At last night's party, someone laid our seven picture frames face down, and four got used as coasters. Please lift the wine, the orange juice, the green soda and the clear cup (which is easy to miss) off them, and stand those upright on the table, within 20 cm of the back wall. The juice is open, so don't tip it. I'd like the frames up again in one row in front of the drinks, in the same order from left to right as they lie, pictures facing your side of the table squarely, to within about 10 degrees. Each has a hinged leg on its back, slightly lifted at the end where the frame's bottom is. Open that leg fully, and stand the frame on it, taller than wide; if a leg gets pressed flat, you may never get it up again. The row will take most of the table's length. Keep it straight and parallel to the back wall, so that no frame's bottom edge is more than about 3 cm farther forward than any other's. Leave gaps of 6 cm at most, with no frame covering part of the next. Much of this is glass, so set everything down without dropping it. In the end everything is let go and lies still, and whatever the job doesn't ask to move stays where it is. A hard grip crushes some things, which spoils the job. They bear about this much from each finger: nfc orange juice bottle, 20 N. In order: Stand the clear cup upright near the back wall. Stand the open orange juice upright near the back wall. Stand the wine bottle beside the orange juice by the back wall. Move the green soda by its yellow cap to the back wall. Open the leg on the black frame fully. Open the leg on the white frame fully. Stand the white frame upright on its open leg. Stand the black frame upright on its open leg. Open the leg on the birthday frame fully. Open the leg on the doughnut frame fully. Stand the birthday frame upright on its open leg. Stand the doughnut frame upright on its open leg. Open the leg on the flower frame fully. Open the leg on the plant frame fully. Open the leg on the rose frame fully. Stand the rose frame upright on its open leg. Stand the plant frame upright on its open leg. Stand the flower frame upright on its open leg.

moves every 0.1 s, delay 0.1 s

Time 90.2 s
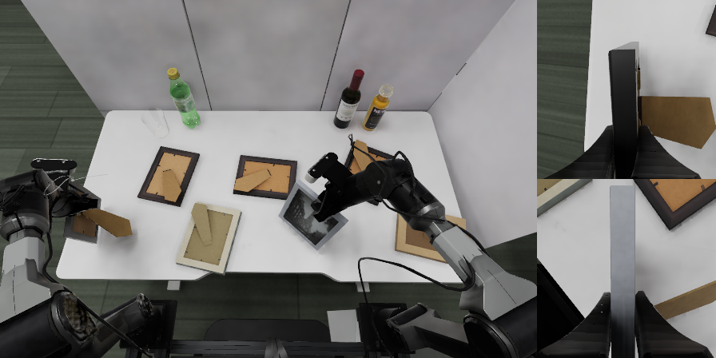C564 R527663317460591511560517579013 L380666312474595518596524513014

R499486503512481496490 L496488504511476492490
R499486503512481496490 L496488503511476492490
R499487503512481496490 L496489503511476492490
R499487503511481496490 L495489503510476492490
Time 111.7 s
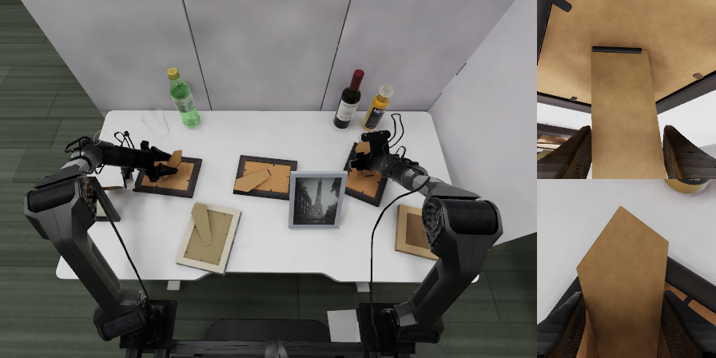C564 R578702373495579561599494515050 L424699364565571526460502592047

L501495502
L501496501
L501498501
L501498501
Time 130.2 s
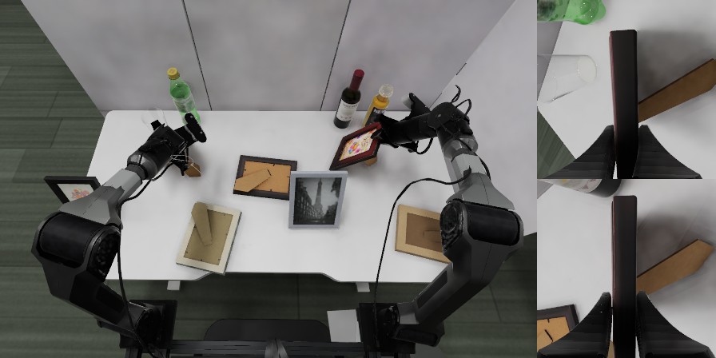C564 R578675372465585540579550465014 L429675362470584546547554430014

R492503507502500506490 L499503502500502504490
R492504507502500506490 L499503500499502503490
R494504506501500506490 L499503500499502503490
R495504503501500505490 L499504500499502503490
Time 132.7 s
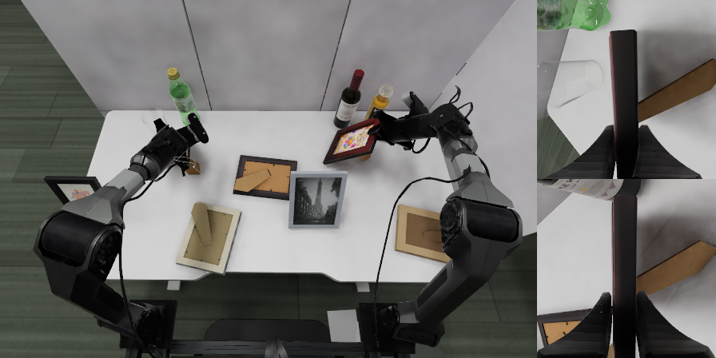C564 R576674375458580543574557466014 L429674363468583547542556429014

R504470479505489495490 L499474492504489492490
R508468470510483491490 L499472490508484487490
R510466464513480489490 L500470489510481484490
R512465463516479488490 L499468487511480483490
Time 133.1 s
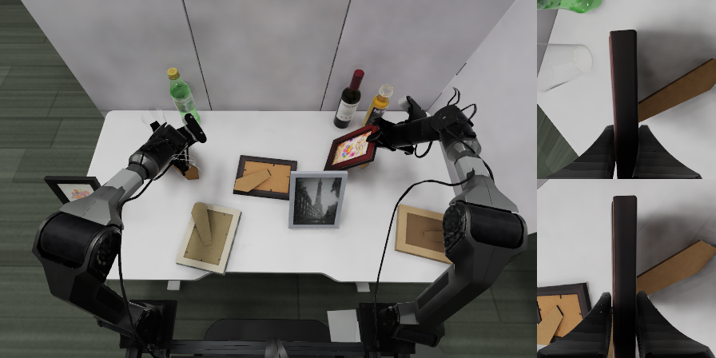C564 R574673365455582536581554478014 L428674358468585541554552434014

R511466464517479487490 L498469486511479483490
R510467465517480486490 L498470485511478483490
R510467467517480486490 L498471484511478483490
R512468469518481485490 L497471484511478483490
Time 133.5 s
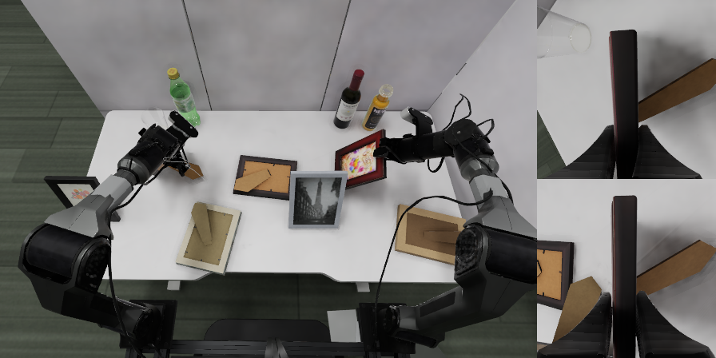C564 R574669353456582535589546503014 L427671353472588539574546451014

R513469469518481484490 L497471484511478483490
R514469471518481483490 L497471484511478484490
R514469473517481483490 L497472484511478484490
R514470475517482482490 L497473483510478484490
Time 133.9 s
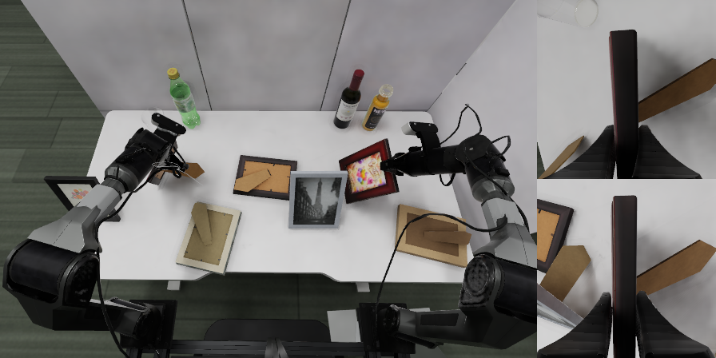C564 R576664343459583537591532528014 L426669347475589537589537472014

R514470475516482482490 L497473483510477484490
R513471475516482481490 L497474482510477484490
R513472476515482481490 L497474482510477484490
R512474477515482481490 L497475482510478484490
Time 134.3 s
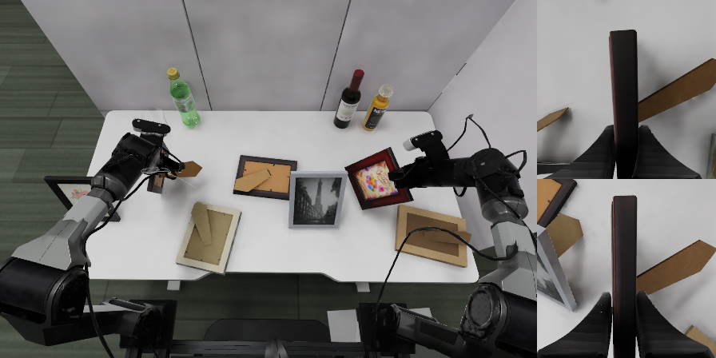C564 R577660334465585539586513549014 L424667341478591535597525496014

R511475478514482481490 L497475482510478484490
R511476479513482481490 L497476481510478485490
R510477480512482480490 L497476480510478485490
R509479480511481480490 L498476480510478485490
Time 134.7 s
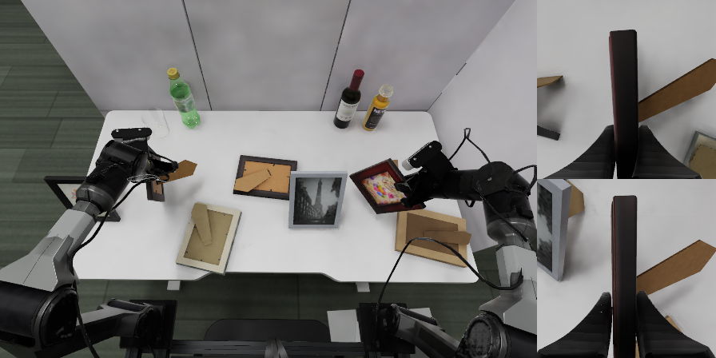C564 R578657327470587540576497564014 L423665335481592534598514517014

R508482481511481481490 L498477480509478484490
R505485482510480482490 L498477480509478484490
R503487483509480482490 L499478479509478485490
R501490484507479482490 L499479479509478485490
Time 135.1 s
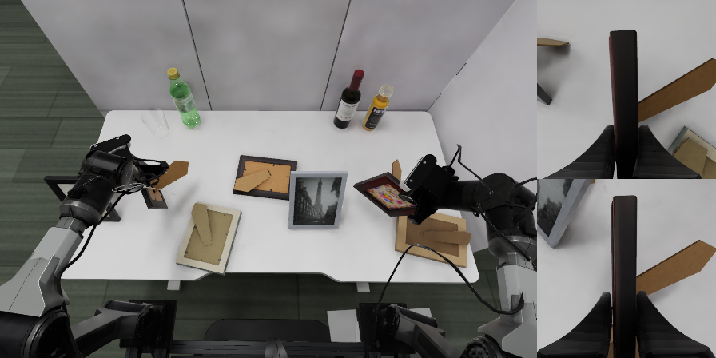C564 R578657320476589539556480580014 L421663327486593533590499543014

R500492485506478483490 L499479479509478485490
R498496486504478485490 L500480479509478485490
R497498487504478486490 L501481479509479485490
R496500489503480488490 L501482480509479484490
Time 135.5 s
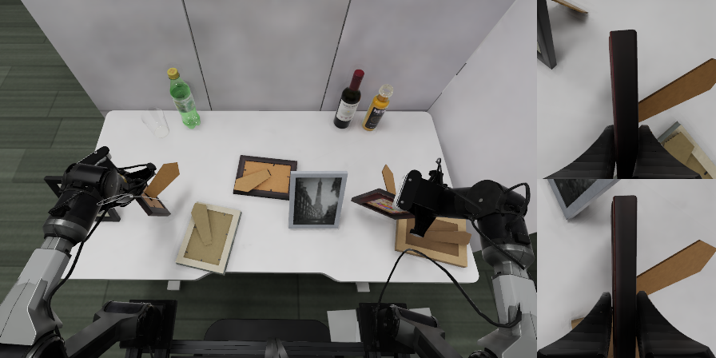C564 R574661315479592532532476592014 L419662320490594533576486564014

R495501491502481489490 L501483481508479484490
R496501493502483491490 L501484483507479485490
R496502494502485492490 L500485485507479485490
R497502495501487493490 L498488488506478486490
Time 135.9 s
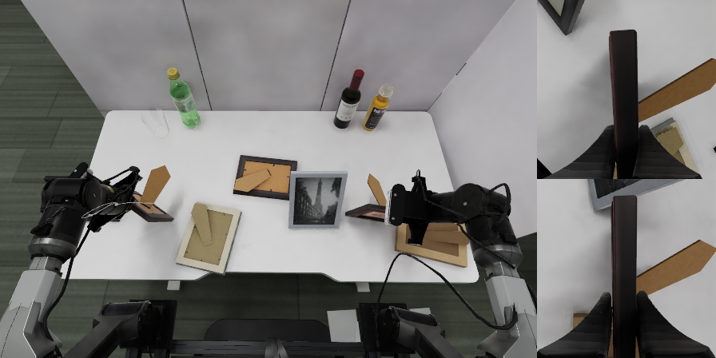C564 R571665311479594526513477596014 L417661314494595532559477578014

R498501497501489494490 L497490491505478487490
R501496501503493495490 L494493495503479488490
R504492503504496496490 L492496499502479489490
R506489504505498496490 L491499502501481491490
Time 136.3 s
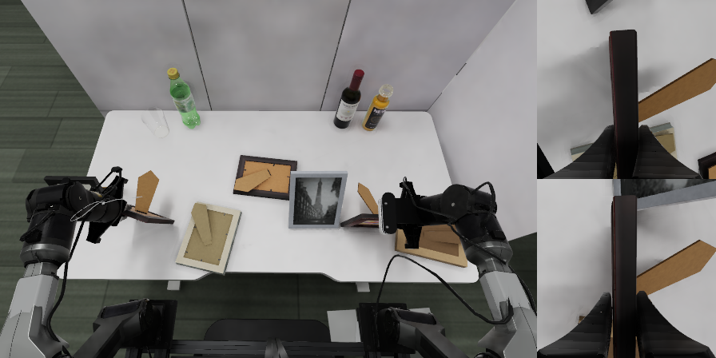C564 R568669309479596519502481598014 L413663310499596528532474591014

R506488505506499496490 L492500504500484493490
R506488505506499497490 L493499505501488494490
R506488505506500497490 L495496506502491495490
R505488505505500497490 L497494507503493497490
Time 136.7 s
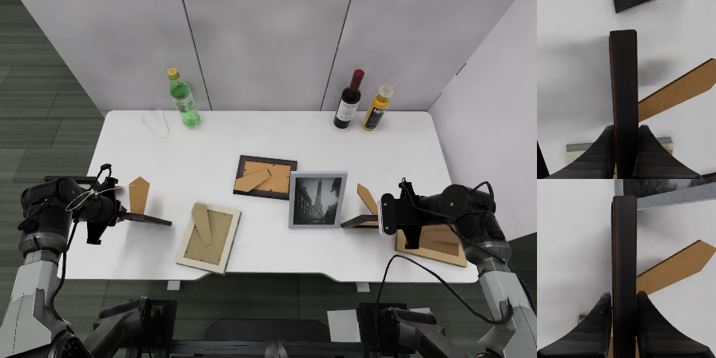C564 R568669308480596519501481598014 L410667310500597523517478596014

R504489505505500498490 L498493507503494497490
R502492504503500499490 L497492508504494498490
R501496502 L496492508504494498490
R500498501 L496492509504494498490
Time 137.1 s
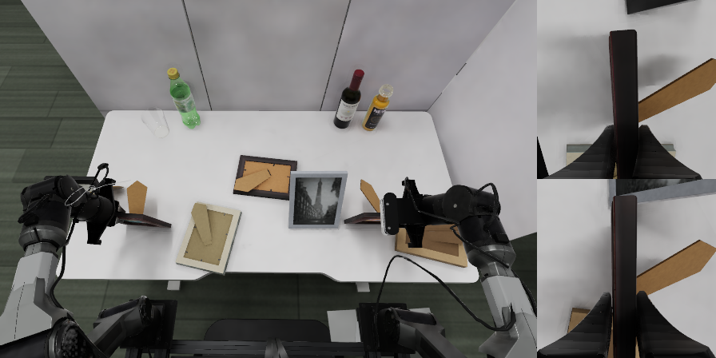C564 R569667310482596523500477597014 L408670310501598519511481598014

L498490509505495499490
L500487510506497499490
L501486510506498499490
L501487509506498500490
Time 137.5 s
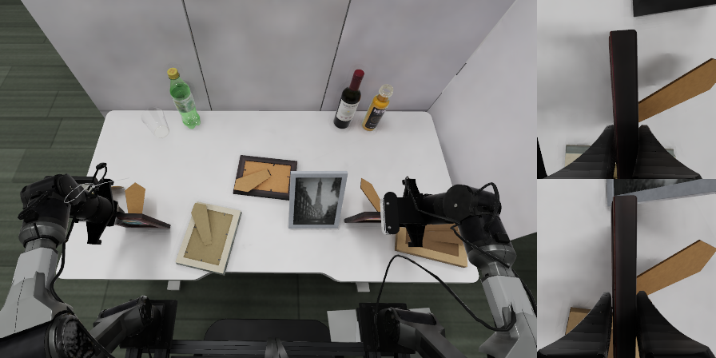C564 R569666310482596523500477597014 L407670310501598517508483598014

L501487509506498500490
L501487509506498500490
L501487508506499500490
L501490505505500500490
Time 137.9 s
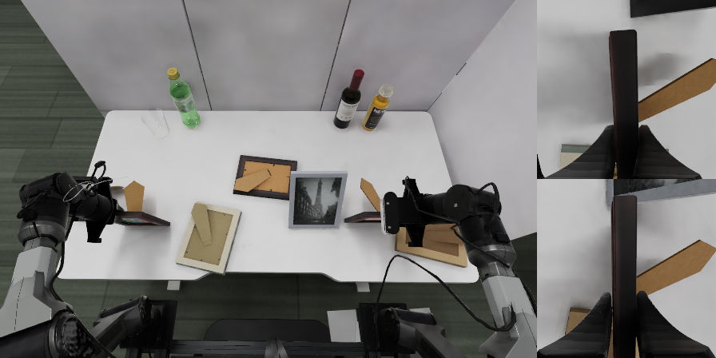C564 R569666310482596523500477597014 L407669311501598519506481598014

L501493503503500500490
L500496501
L500498500
hold
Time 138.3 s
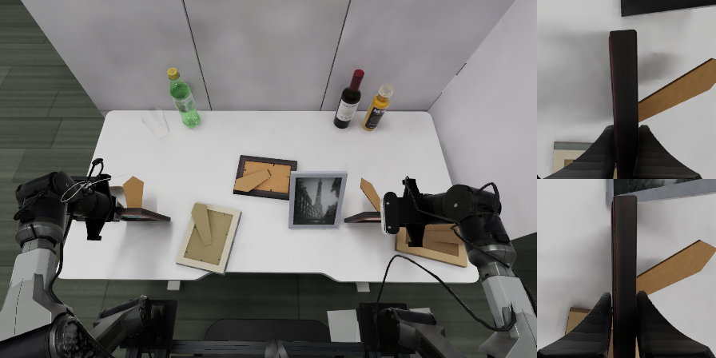C564 R569666310482596523500477597014 L408667312501598522505478597014

hold
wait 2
R503507499500499504490 L500505497
R507513497500498507490 L500510495500500502490
R505517497500498507490 L500514496
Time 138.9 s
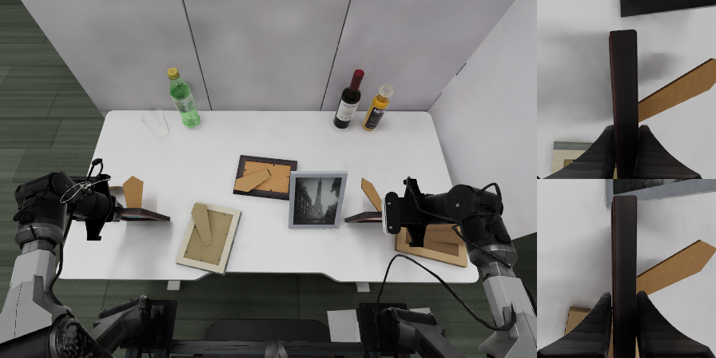C564 R570666310481595523500476597014 L408667312501597522505478597014

R500518498499499505490 L499515498
R498514501500500503514 L499510499500500501514
R498509501500501502505 L499506500500500501506
R499507501 L499504500
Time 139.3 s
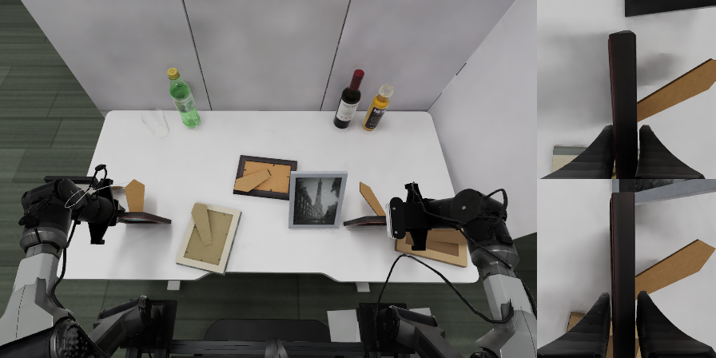C564 R571669309476594524498475597022 L408670312500597524505476597022

R499508499 L500504498
R499508498 L500505498
R499508498 L500505498
R499506498 L500504498
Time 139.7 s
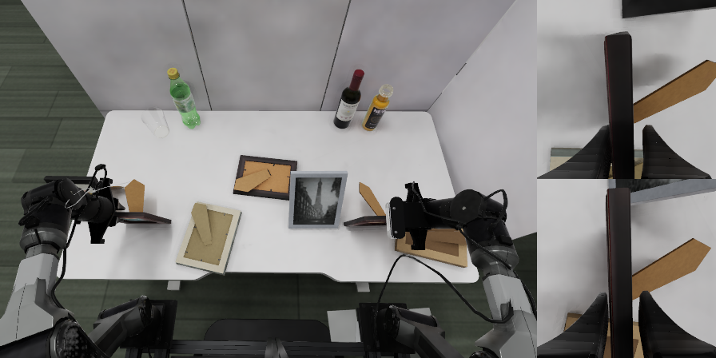C564 R571670309476594524499475597019 L408671312500597524505476597020

R499503509498501499500 L500503508
R499501520499501497500 L500501518
R500499529500502495507 L499501528499501499506
R502498534502502494507 L498501533500501499506
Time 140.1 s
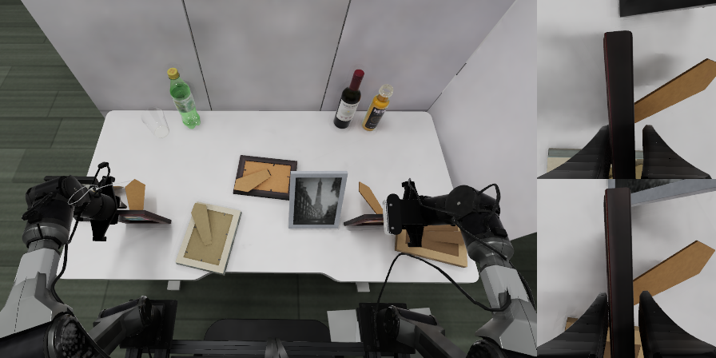C564 R570672313477595522500477597022 L408671316500597523505477597022

R502499534502502495509 L498503534500500500508
R502499534501501497506 L500503533500500500506
R502500533501500498508 L500504531500500500508
R502501532501500498505 L499506530500500500506
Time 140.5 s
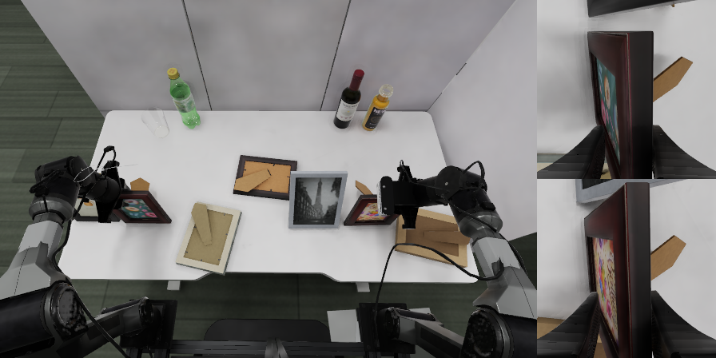C564 R571673324480595522501477597033 L408672326501597523505477597032

R501504531502500498508 L499508529500500500509
R501505528502500498507 L499509527499500500507
R501503521 L499507520
R501503517501499499516 L499508516499500500515
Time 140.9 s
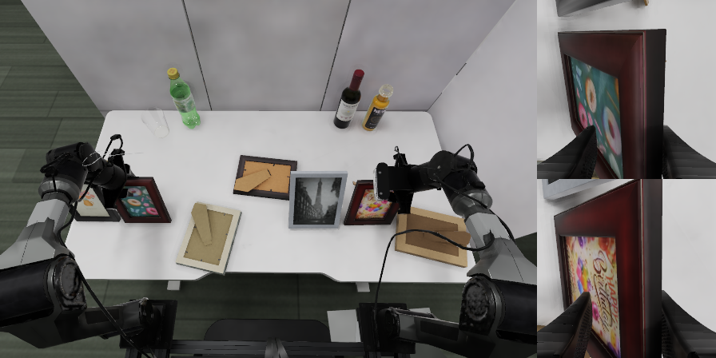C564 R571675332480595523501477597041 L408674335501597523505477597041

R500504514501499499515 L499509513500500500515
R500504513501499498507 L499509512500500500508
R500503511 L499508510
R500502510501499499506 L499507509499500500506
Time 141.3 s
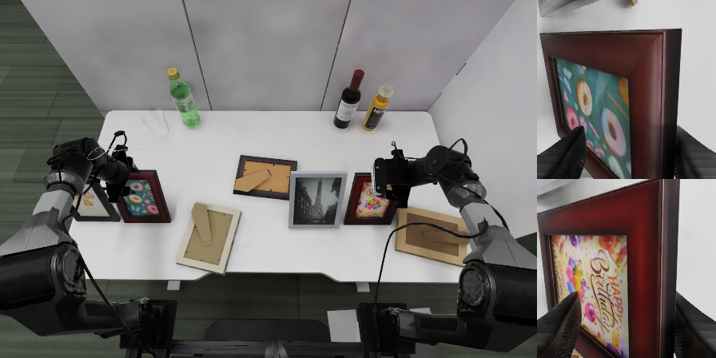C564 R571678336480595523501476597056 L408677338501597524505476597055

R500502509500499499506 L500507508499500500505
R500502509 L500507509
R500502509 L499507509
R499500507 L499505507
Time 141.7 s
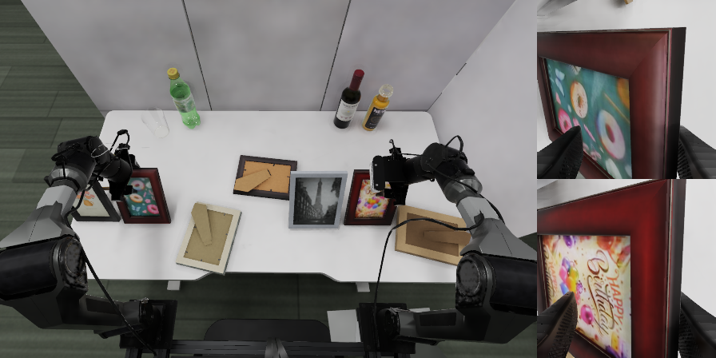C564 R572680338480596522501478597061 L408679340501597523505477597060

R500498506 L499503505
R499496505 L500501503
R500495505 L500501503
R500496504 L500501503
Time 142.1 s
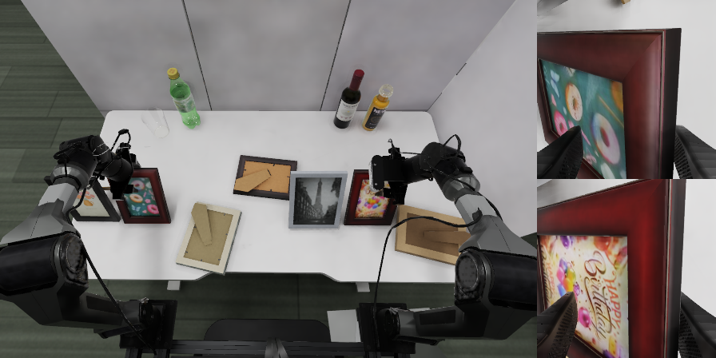C564 R572680339480596522501478598061 L408679341501597523505477597060

R500496504 L499501502
R500497503
R500498502
hold
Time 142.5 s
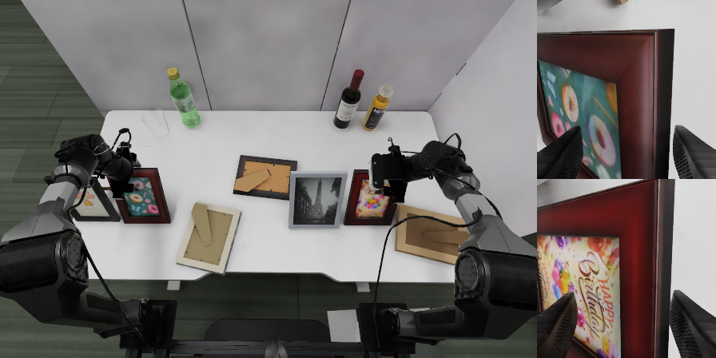C564 R571679340481595523500476597061 L408679342501597523505477597060

hold
hold
hold
R500489499500500500506 L500489499499501500507
R500477499500500500506 L500477499500500500507
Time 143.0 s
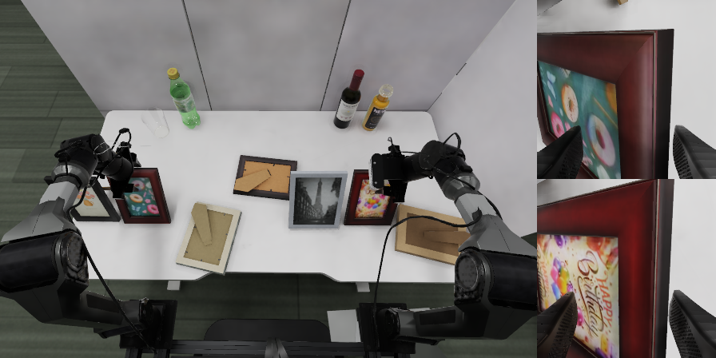C564 R572679340481595524500476597064 L408679342500597524505476597063

R499469498500500500509 L500469498499500500509
R499465495499500500507 L501466495499500500507
R499475495 L503472495500506502500
R499487494 L506481496500512504500
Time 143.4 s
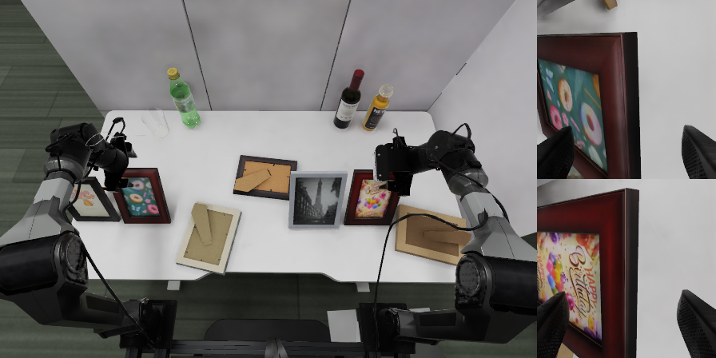C564 R572670341482595525499475597073 L408671343500597524506476597072

R499495494 L508487497500518506500
R499497495 L510488499500522507500
R499497495 L510487499501523507500
R499497496 L510487499501524507500
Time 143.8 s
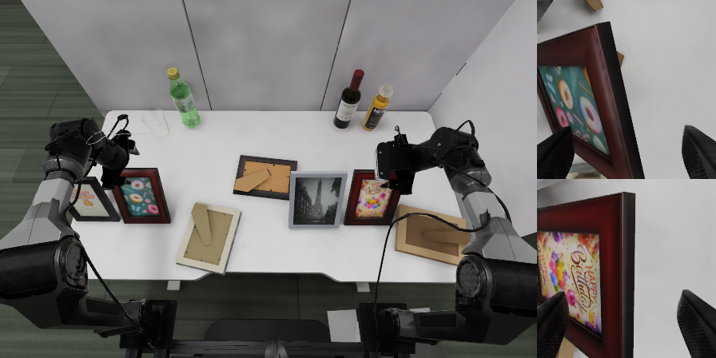C564 R572669341482595524499476597073 L411667343499597524528477593072

R500497497 L511488499500524507500
R500499498 L511488499500523508500
L511489500500523508500
L511489500501523508500
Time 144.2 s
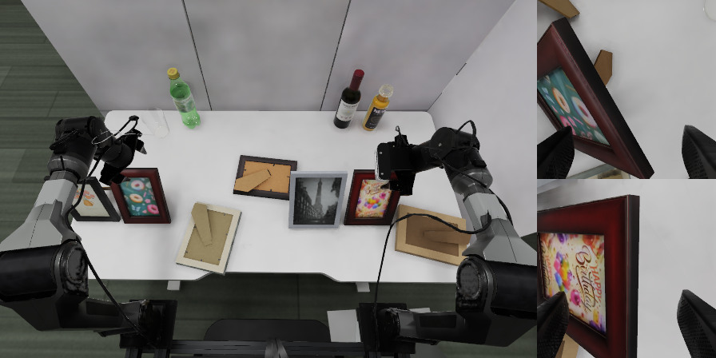C564 R571668340482595523499476597073 L414665343498597525550480584072

L511490500501523507500
L512490500500523507500
L512490501500524507500
L513491501500524508500
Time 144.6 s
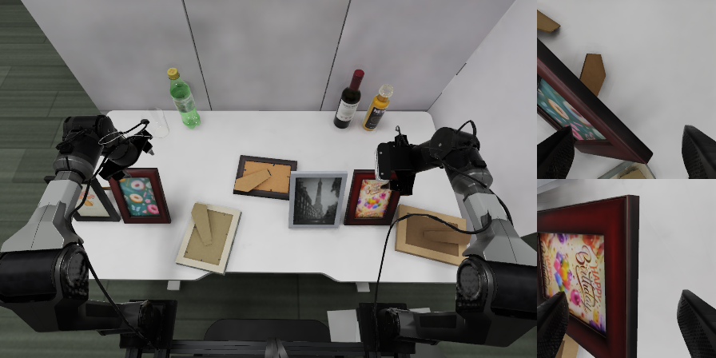C564 R571668340482595523499476597073 L418663344497597526574485566072

L513492500500524507505
L514493500499523507505
L514494501499523507500
L515495501499523507500
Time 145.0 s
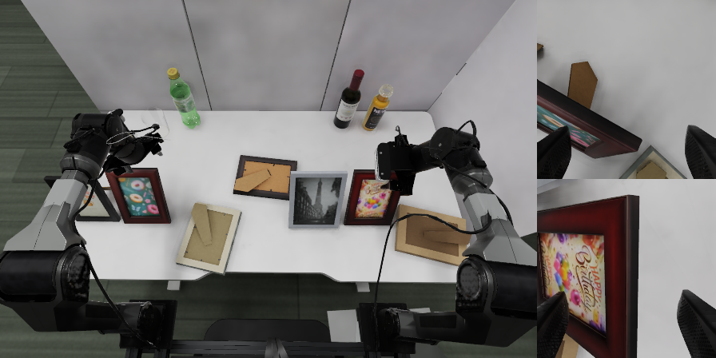C564 R571668340482595523499476597073 L421662344497597526588490547076

L515497502499523507500
L516499502498523507500
L517502502498523506500
L518504502497524506500
